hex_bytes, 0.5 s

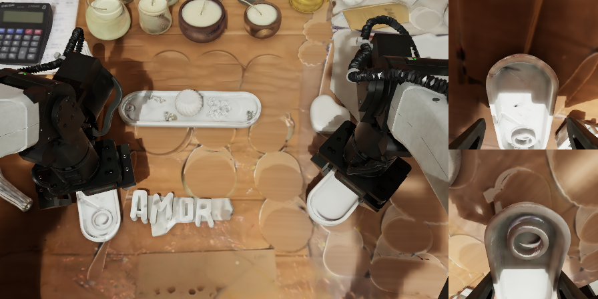R 175 560 233, 0 100 2, 72 2 -69, 61. L -198 597 238, 0 100 0, 96 0 27, 86. Camera 625, 0 89 46, 100 0 0

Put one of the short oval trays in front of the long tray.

70254C7E38037FEC8586E7EF7FA8028057F980013F
